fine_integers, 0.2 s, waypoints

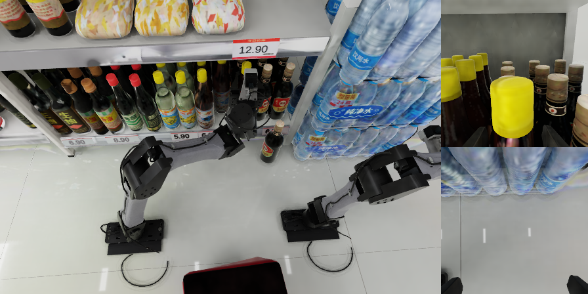R 103 -591 88, 46 1 -89, -1 -100 -2, 92. L 376 -93 218, 98 -7 18, -7 -100 -2, 50. Camera -168 22 787, 47 -3 -88, -7 -100 0
10250,-59074,8800,-30371,287,-7453,9200,37578,-9263,21792,19842,-965,23808,4961

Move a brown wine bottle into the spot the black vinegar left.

10257,-59058,8820,-30363,298,-7465,9200,37677,-9264,21885,19738,-962,23792,5058
